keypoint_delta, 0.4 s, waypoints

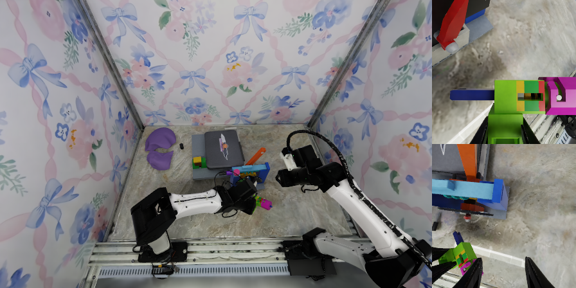R 284 686 362, -19 88 43, 97 10 23, 49. L 156 799 287, 57 80 20, 75 -40 -53, 30. Camera 900, 0 78 62, 100 0 0

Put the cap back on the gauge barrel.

R533499511529512498523500490 L575548480426540543442500537
